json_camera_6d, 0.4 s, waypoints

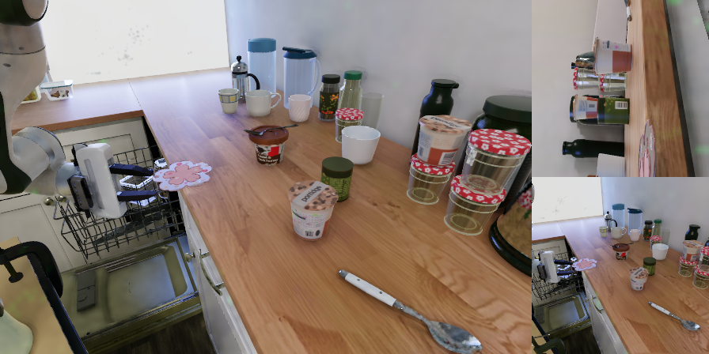R -293 18 740, 100 4 -7, 0 88 47, 51. Camera 384, -2 -86 -51
{"arm": {"position": [-0.293, 0.018, 0.740], "rotation": [-0.082, 0.466, -0.881, -0.001, 0.884, 0.468], "gripper": 0.051}}

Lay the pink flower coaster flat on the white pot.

{"arm": {"position": [-0.277, 0.002, 0.749], "rotation": [-0.052, 0.512, -0.858, 0.024, 0.859, 0.511], "gripper": 0.052}}
